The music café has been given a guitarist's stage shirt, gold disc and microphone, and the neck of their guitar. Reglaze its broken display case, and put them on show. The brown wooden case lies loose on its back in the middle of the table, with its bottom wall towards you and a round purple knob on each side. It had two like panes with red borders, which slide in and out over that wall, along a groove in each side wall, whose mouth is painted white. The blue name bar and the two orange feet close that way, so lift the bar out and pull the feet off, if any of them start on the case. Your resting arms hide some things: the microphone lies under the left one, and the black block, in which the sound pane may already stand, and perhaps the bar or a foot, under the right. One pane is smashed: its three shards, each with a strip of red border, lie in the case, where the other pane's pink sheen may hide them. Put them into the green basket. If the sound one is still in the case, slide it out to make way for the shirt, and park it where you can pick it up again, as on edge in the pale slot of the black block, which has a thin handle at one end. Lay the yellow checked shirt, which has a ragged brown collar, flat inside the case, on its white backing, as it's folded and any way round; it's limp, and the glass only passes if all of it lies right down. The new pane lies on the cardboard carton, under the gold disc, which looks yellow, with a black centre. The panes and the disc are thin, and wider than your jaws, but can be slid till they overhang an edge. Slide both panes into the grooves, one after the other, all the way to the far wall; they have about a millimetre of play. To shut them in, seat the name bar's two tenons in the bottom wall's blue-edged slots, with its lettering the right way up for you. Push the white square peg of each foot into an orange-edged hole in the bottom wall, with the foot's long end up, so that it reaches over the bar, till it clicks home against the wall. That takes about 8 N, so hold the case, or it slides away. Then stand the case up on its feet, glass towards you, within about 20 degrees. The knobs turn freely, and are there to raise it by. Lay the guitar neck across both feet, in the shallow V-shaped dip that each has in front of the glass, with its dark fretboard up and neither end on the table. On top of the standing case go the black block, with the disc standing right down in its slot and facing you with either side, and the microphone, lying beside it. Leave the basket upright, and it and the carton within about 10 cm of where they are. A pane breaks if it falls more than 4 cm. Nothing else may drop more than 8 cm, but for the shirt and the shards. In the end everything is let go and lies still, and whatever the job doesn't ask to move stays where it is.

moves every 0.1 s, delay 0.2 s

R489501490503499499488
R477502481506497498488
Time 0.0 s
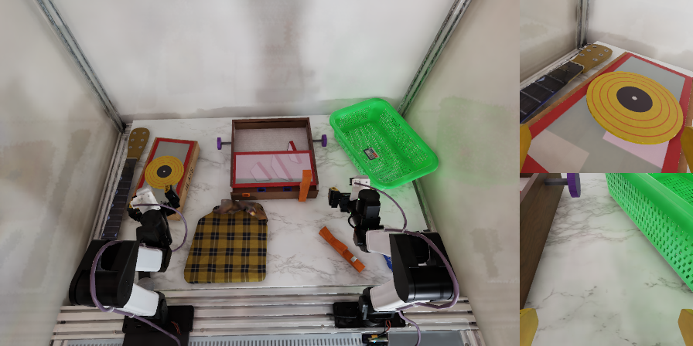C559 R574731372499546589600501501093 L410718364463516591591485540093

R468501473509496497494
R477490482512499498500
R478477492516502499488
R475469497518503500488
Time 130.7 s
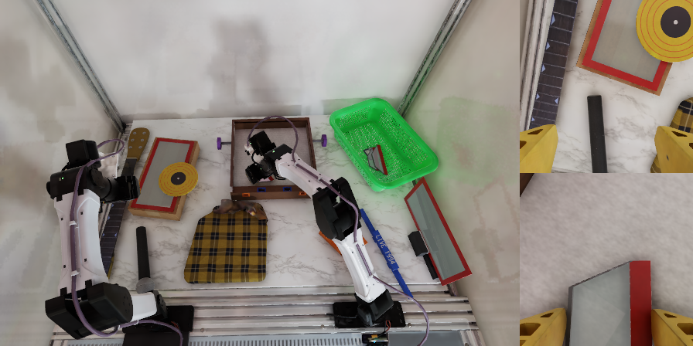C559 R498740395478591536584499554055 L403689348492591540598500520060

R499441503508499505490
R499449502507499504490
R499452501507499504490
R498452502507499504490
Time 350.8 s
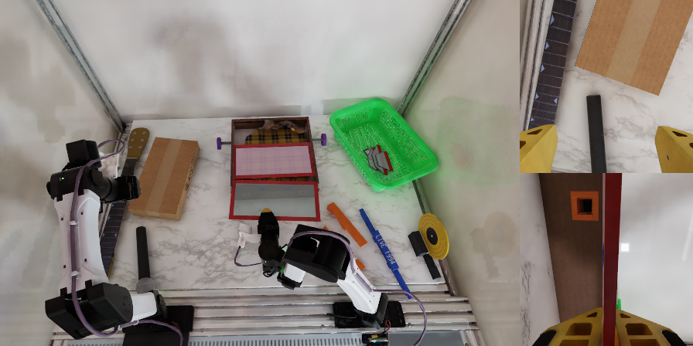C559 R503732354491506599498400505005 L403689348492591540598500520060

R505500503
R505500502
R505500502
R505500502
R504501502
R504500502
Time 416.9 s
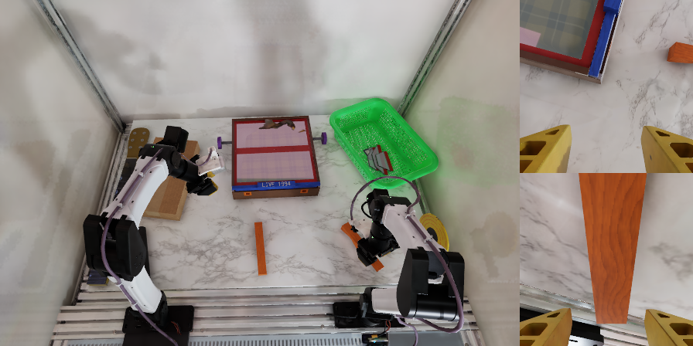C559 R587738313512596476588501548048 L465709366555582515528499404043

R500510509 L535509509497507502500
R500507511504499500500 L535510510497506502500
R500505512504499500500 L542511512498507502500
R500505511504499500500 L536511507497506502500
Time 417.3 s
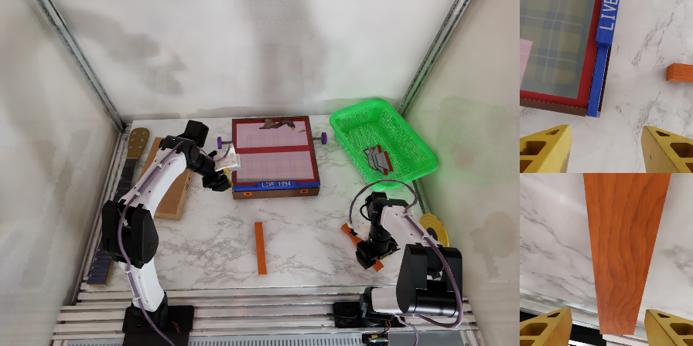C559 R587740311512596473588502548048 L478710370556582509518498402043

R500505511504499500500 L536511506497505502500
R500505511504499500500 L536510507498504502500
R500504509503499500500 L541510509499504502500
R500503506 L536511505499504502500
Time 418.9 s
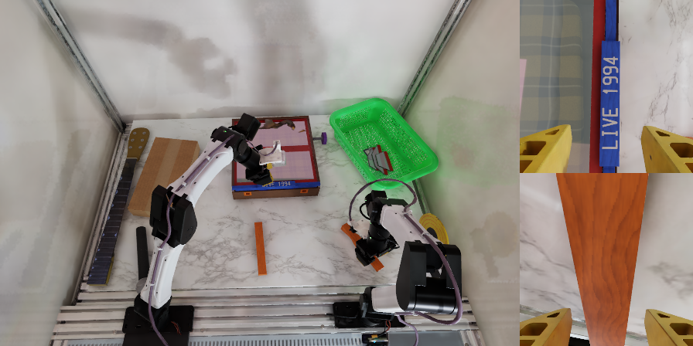C559 R587742314512597477588500548048 L509714375557582502505499400043

L507509502
L507509502
L507509502
L507509502
L506507502
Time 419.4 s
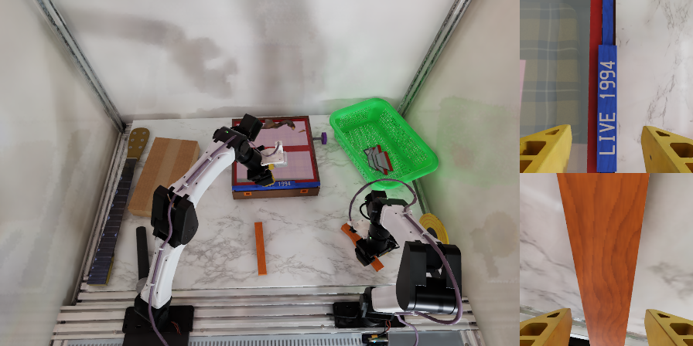C559 R587742314512597477587500549048 L509714374557582502504499400043

L504503502
L502499502
L500497502
L500498502
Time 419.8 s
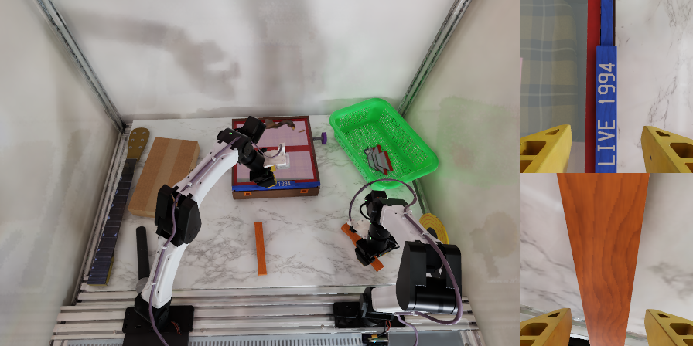C559 R587742314512597477587500549048 L511717374556583501504498400043

L500498502
L500498502
L500498502
L500498501
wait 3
R500499499500500500467 L500510503502500499500
R500499499500500500467 L501521507504500498500
R500499498499500500483 L498529503
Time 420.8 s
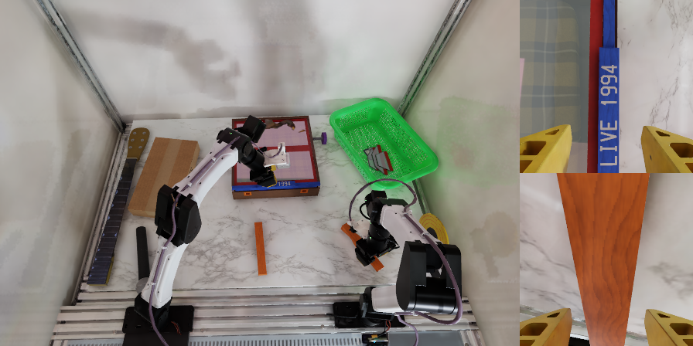C559 R587742314512597477587500549033 L511716375557582502504499400043

R499499497499500500491 L496525500502500499500
R499494491496500501491 L496516498501500499500
R498490486493501501491 L497509497501500499500
R498475487494501501490 L497503497
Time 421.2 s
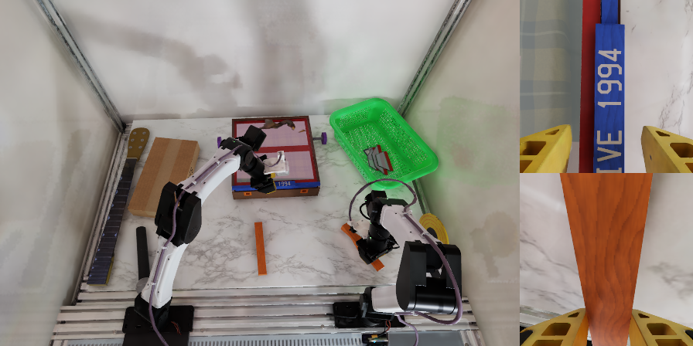C559 R587742314512597477587501549025 L511728374556583500504497400043

R497460489495501501490 L497498497
R498451495 L497496497
R495458513508502501490 L496496496
R492469524514502501490 L496496496
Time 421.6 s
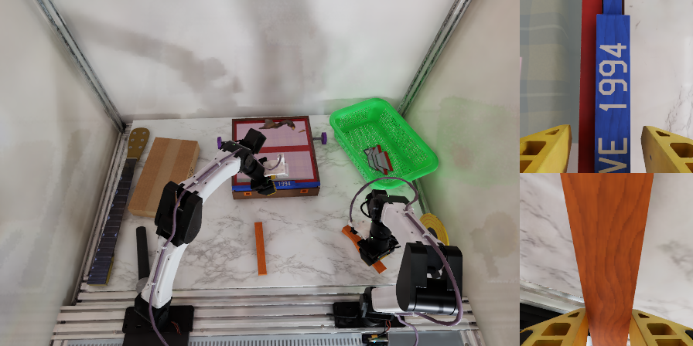C559 R587736312512595472587504548025 L511731375556583501504498400042

R491480525514503501490 L496496496
R484489532517503502490 L496496495
R479494540522504503490 L496496496
R480496540522504504490 L497496497
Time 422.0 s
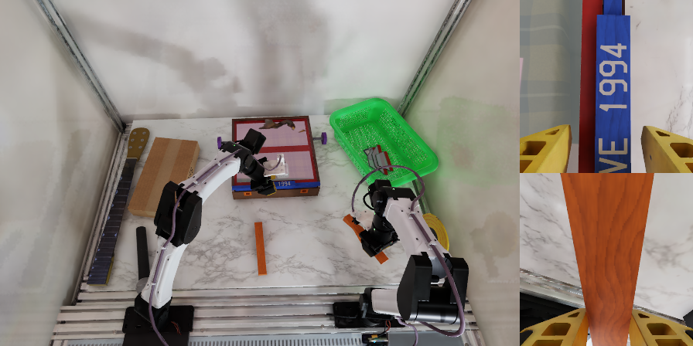C559 R585729317512597480587499549025 L511731374557582501504499400042

R477497547527505505490 L498496499
R474497551529505506490 L498496499
R476497546527505506490 L498496499
R473498546528506507490 L498497499
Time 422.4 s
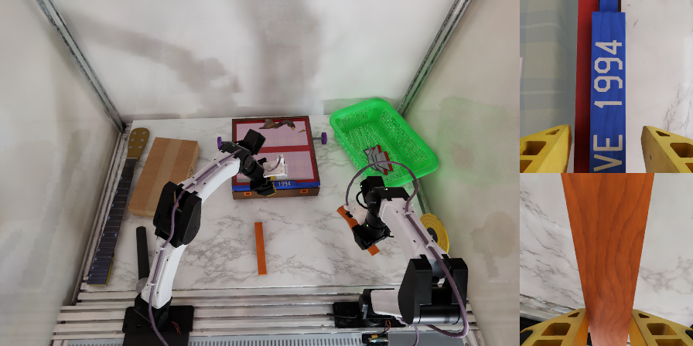C559 R579729326510599495587493548025 L511730374556583501504498400042

R471498549531506508490 L499497499
R476496542527505507490
R474493546530506509490
R473491550533507510490
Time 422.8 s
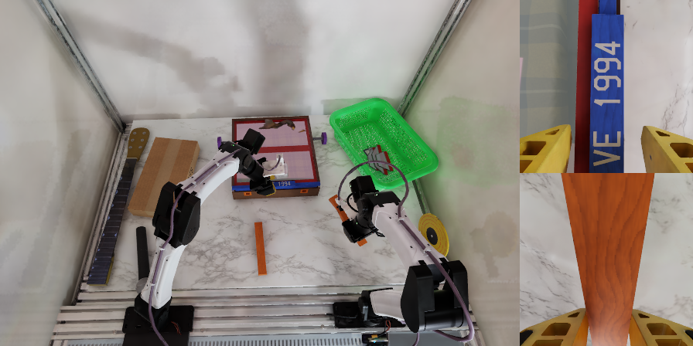C559 R573732333507599512588488545025 L510729374556583501505499400042

R469491551537507510490
R469488552539507511490
R472484553541509511490
R475480554542511511490
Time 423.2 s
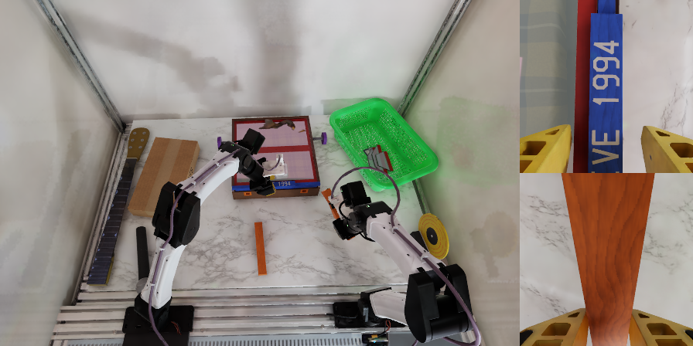C559 R566735338503596528590485541025 L510729374556583501505498400042

R479476552543512511490
R481472550544513512490
R483467548545513512490
R483462547546514513490
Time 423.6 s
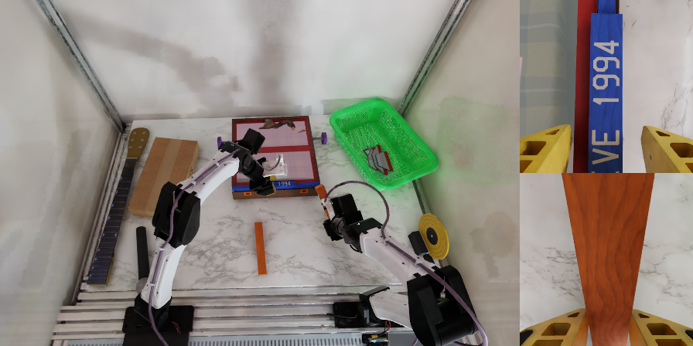C559 R560740343500587549593481533025 L510729374556583501505498400042

R483459544546514515490
R483459539545514516490
R481458535543513517490
R478457531541512518490
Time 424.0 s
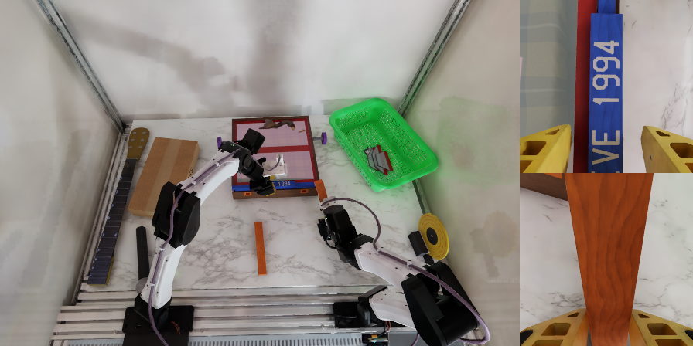C559 R556740349501569572595478520025 L510729374556583501504498400042

R472454529540510521490
R468452527540509524490
R463453526539507526490
R462453523536505527490
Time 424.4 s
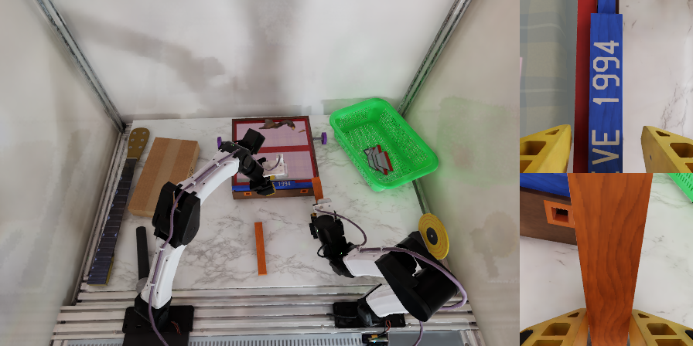C559 R550739354502549587597480510025 L510729374556583501504498400042

R472454519530504525490
R480463518523503520490
R487470517517502516490
R490476517514502514490
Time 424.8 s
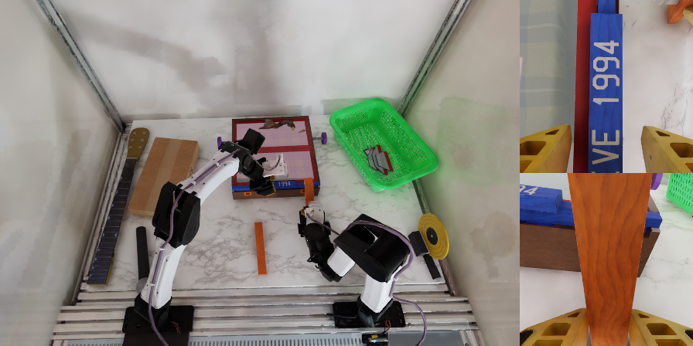C559 R541739357498532595599488506025 L510729374556583501504498400042

R491479515512501512490
R492482514510501511490
R493485512509501510490
R495488512508501509490
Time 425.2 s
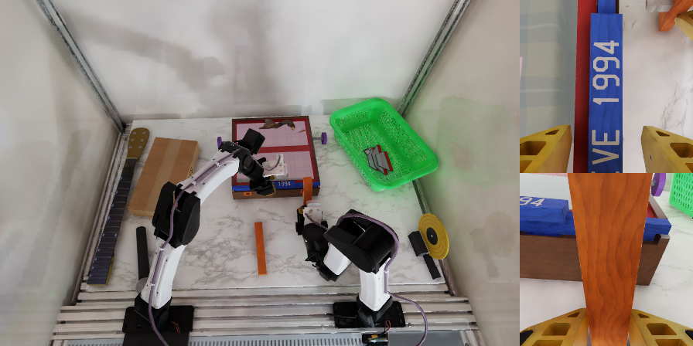C559 R539739359497528596599491505025 L510729374556583501504498400042

R496491511507501508490
R496493511506501507490
R497496510505501506490
R497496509504501505490
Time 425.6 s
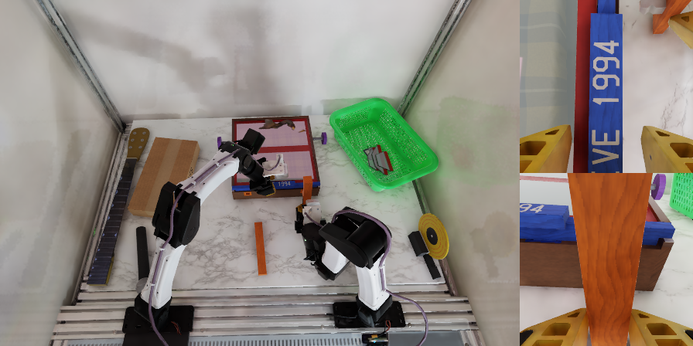C559 R538739361497525597600494504025 L510729374556583501504498400042

R498496507503500505490
R498496505503500504490
R498496505503500504490
R498496505503500504490
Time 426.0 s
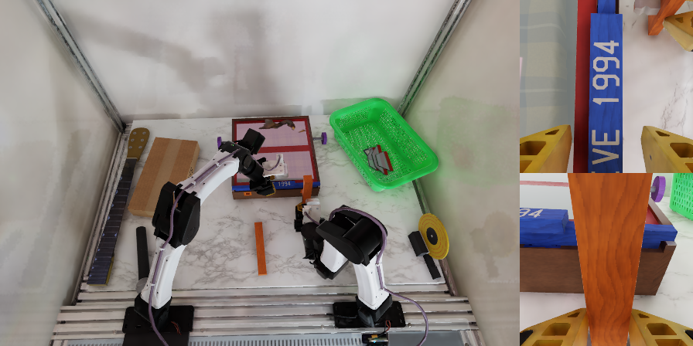C559 R538739362498524597600495504025 L510729374556583501504498400042

R498496505502500504490
R498496504502500503490
R498496504502500503490
R498496503502500503490
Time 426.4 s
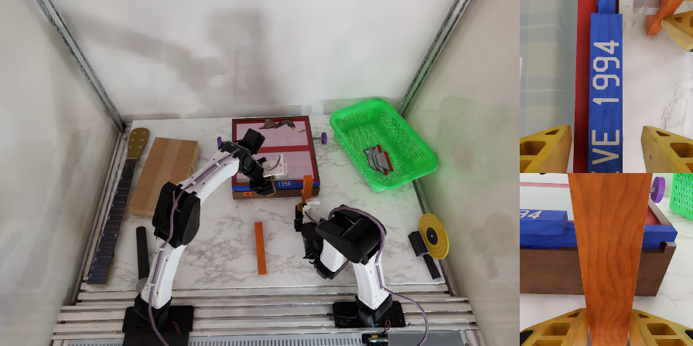C559 R538739363498523597600495504025 L510729374556583501504498400042

R499496502502500503490
R499496501
R499496501
R499496501
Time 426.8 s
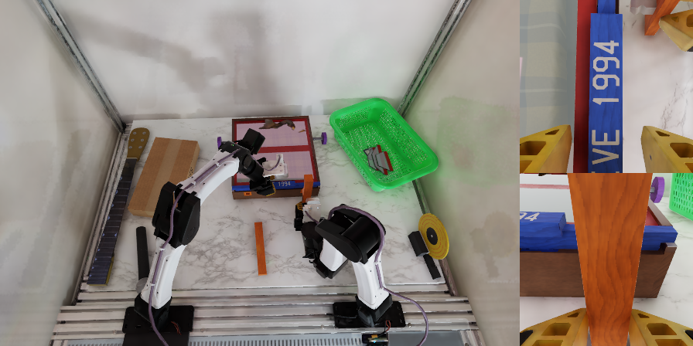C559 R538739363498523597600497503025 L510729374556583501504498400042

R499496501
R499496501
R499496501
R499496501
R499496501
R499496501
R499496501
R499496501
R499497501
R499497501
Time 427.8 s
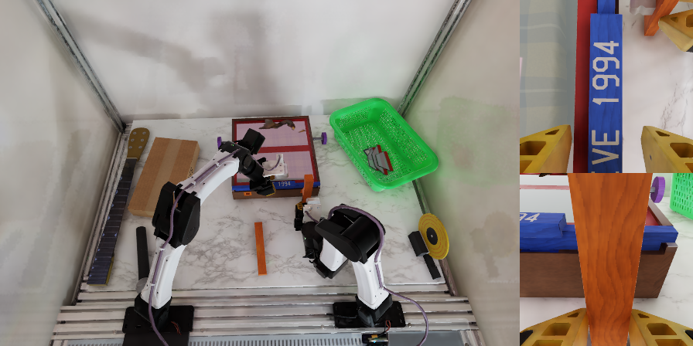C559 R538739363497523597600497504025 L510729374556583501504498400042

R500497501
R500498500
hold
hold
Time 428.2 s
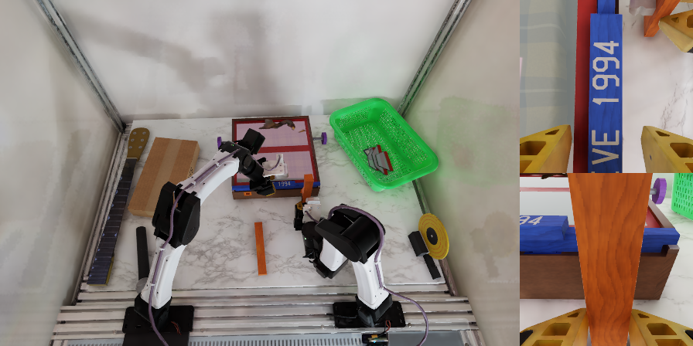C559 R538739363497522597600498504025 L510729374556583501504498400042

hold
hold
L500500501500500500469
L500500501500500500469
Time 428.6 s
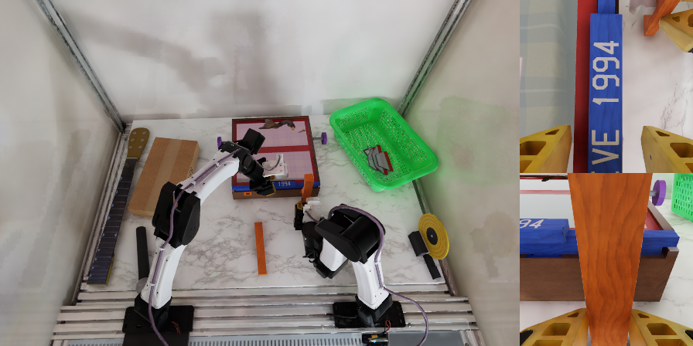C559 R538738363497522598600498504025 L510729374556583501504498400042

L500500501500500500484
L500500501500500500492
L500500501500500500493
L500500501500500500493
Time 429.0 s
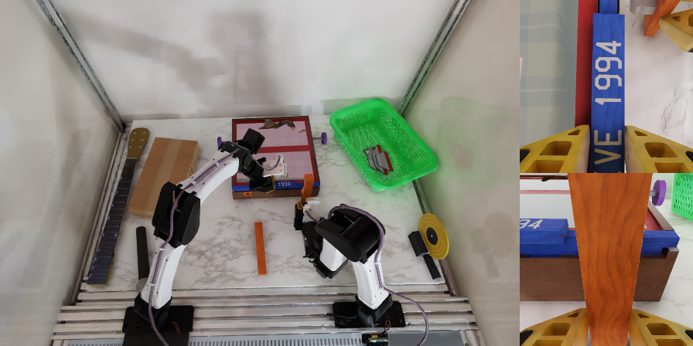C559 R538738363497522598600498504025 L510729374556583501504498400020

hold
hold
hold
hold
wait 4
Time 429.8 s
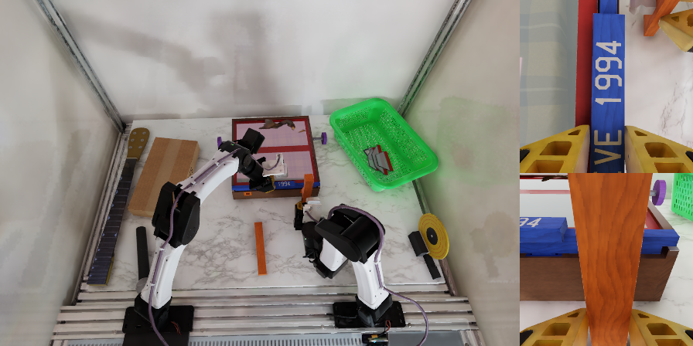C559 R538739363497522598600498504025 L510729374556583501504498400020

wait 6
R500501502
R499502504499500499490
R499501506
R499499508
R500501506
R500502504
R498503502
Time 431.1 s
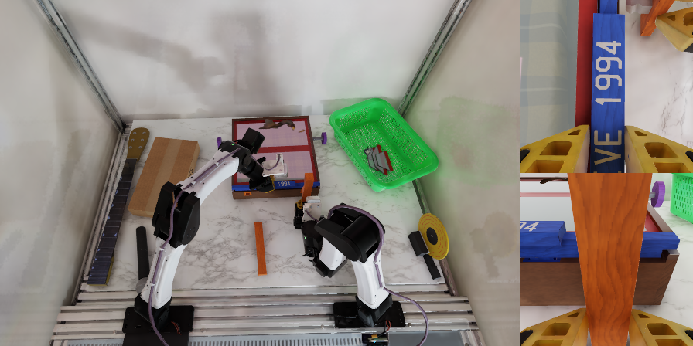C559 R538738365498521598600499503025 L510729374556583501504498400020

R498503502
R498503502
R498503502
R498503502
R498502501
R497501500
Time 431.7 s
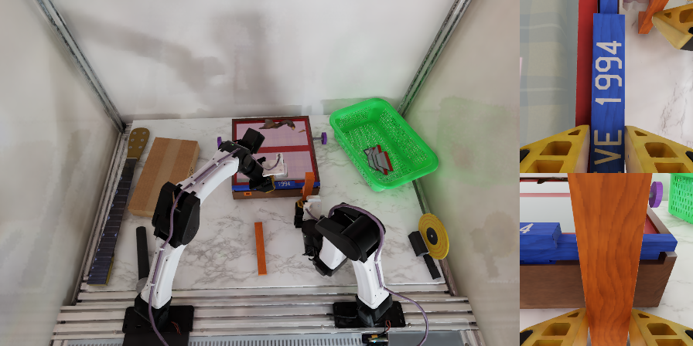C559 R538738365498522598600498502025 L510729374556583501504498400020

R497499500
R498498500
R498498500
R499498500
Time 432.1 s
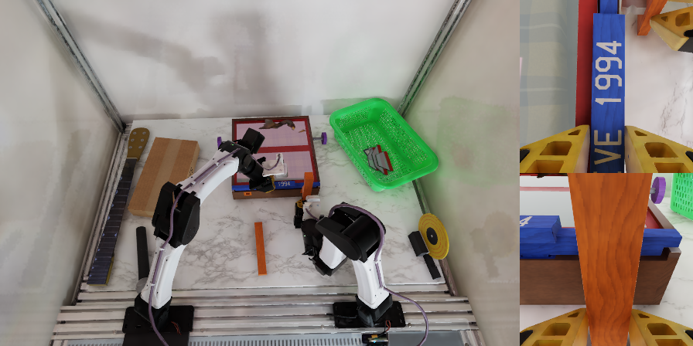C559 R538739365498523597600497503025 L510729374556583501504498400020

R499498500
R499498500
R500498500
hold
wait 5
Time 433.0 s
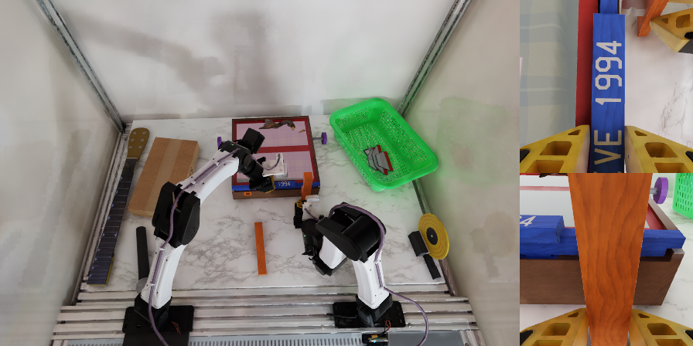C559 R537739365497523597600498504025 L510729374556583501504498400020

hold
R500499500
hold
R500499501
R499500502
R499500503
R499500505
R499500507
R500500508
R501501508
R501501506
R500500504
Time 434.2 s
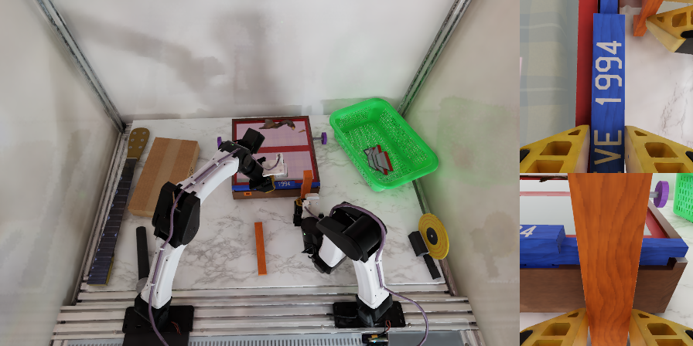C559 R537738367497522597600498504025 L510729374556583501504498400020

R500500503
R500500503
R499500503
R499500503
R499499502
hold
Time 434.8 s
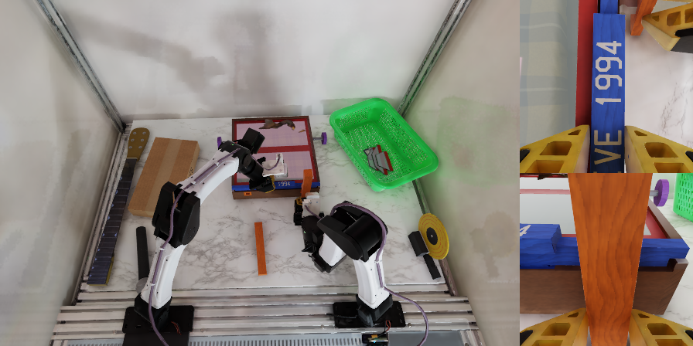C559 R538739368497523597600497504025 L510729374556583501504498400020

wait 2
R499495505503500502490 L499502489495501501490
R499490510504500503490 L498504478490502502490
R499486514506501504490 L498505471487503502490
R499482516507501505490 L499505464485504503490
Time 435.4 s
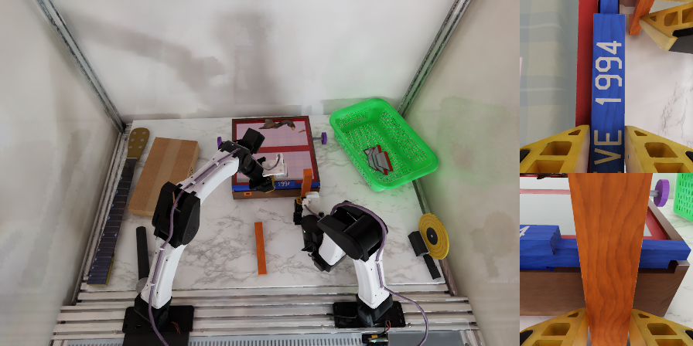C559 R538739368497523597600497504025 L510729374556583501504498400020

R498478517509502506490 L498507458482504504490
R498474521510502507490 L497508451479505504490
R499470524512503507490 L497509447477505505490
R500467526513504508490 L498510442476506505490
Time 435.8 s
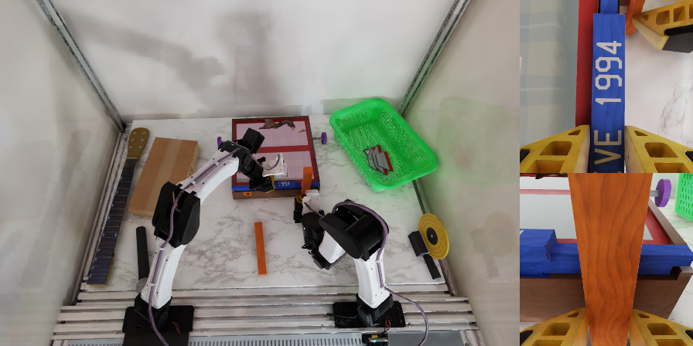C559 R538739370497524597600497504025 L510729374556583501505498400020

R500467523513504508490 L498510442476506505490
R500467521513503508490 L498510442476507505490
R501467519513503508490 L498510441476508505490
R501467518514504508490 L498510440476508505490
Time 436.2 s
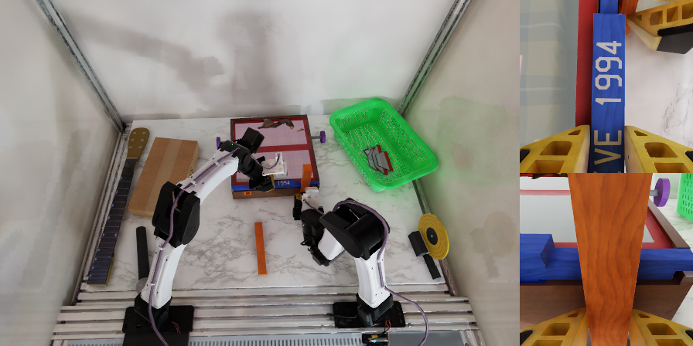C559 R537739372497524597600498504026 L510729374556583502506498400020

R501469517513504507490 L499510443477508505490
R501470517513504507490 L500511445479508504490
R501476513510504505490 L500508457484506503490
R501480509509503504490 L500506466487505503490
R502484507507503503490 L500505472490505502490
R502486505506503503490 L501504477492504502490
R501489503505502502490 L500503481494504501490
R501491501504502501490 L500502485495503501490
R501493500504502501490 L500501487496503501490
R501494498503502501490 L500501490498503500490
R501496497503502500490 L500500493
R502498496502502500490 L500499496500502500490
R503499495501502499490 L501499498501502500490
R503499495 L501499498
R503499495 L501499497
R503499495 L501499496
R503499495 L501499496
R504499495 L501499496
R504499496 L501499496
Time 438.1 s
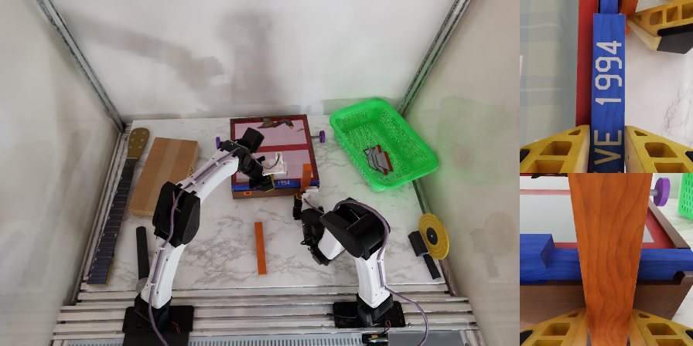C559 R537739372496524597600498504026 L510729375556583502506498400020

R505499497 L501499497
R505499498 L501499498
R504499499
R504499499
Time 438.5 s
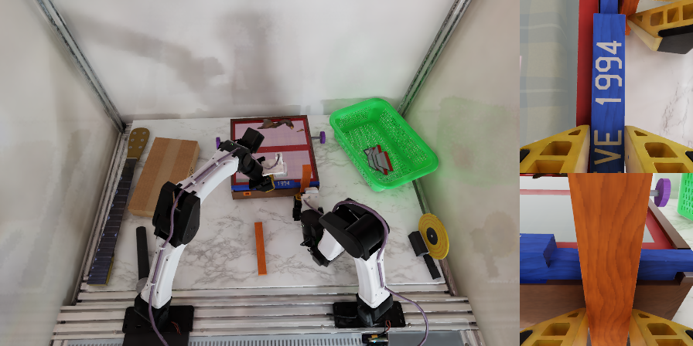C559 R537739372497524597600497504026 L510729374556583501505497400020

R504499500
R504499500
R504499501 L500499502
R503499501 L500499502
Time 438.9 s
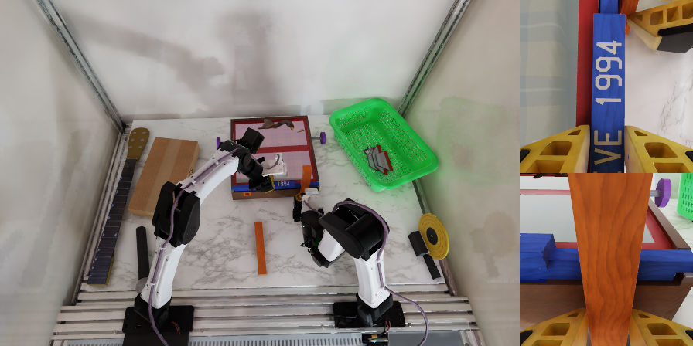C559 R537739371497524597600497504026 L510729374556583500505497400020

R503499501 L500499502
R502499501 L500499502
R502499501 L500498502
R502499501 L500499502
R502499501 L500499502
L500499502
L500499502
L500499502
L500499502
L500499502
L500499502
L500499502
R500493504503501502490 L499501489496501501490
R500487508505501504490 L498503476490502502490
R500482511507501505490 L498504468486503502490
R500477514509502506490 L498505460483504503490
R500472517511502507490 L498506452480505503490
R500467521513503508490 L498507444476506504490
R500463524514503509490 L499509438474506505490
R500460527515504510490 L499511433472507505490
R500460527515504510490 L499510433473507505490
R500460526515504510490 L499510434473507505490
R500460526515503510490 L498511433472507505490
R499461525515503510490 L498511433472507505490
R499462525514503510490 L499511436474507505490
R500463525514503510490 L499511439476507505490
